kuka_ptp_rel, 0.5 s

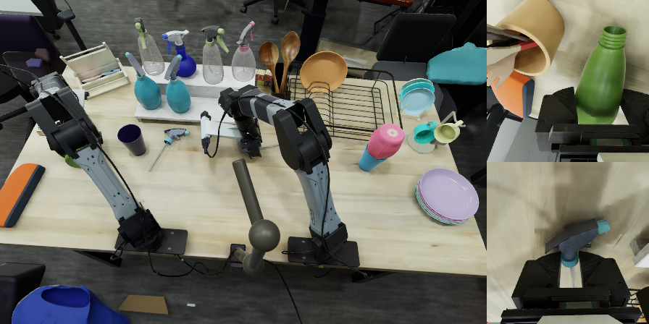R joints 38 128 97 -65 13 -62, 341 -40 13, 5 -23 -97, 98 19 1, 28. L joints 41 133 108 -74 -18 25, 270 559 22, -32 14 -94, 21 -95 -21, 66. Camera -186 -20 849, 49 2 -87, 7 -100 1

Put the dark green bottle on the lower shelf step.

R: PTP_REL {A1 -0.03, A2 -0.87, A3 0.40, A4 -2.17, A5 -0.61, A6 0.80}
R: GRIP(0.0)
L: PTP_REL {A1 0.13, A2 -1.37, A3 1.27, A4 -4.63, A5 1.70, A6 1.11}
L: GRIP(25.6)
